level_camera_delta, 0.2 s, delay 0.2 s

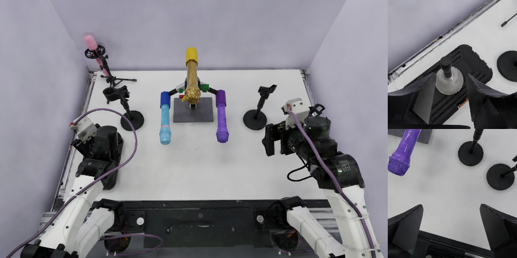R 259 668 366, -24 56 79, 96 0 29, 88. L -380 758 396, -70 35 62, 66 -1 75, 49. Camera 948, -1 86 51, 100 1 0

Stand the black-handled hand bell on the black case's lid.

R500500500500500500501 L506493481500494501501
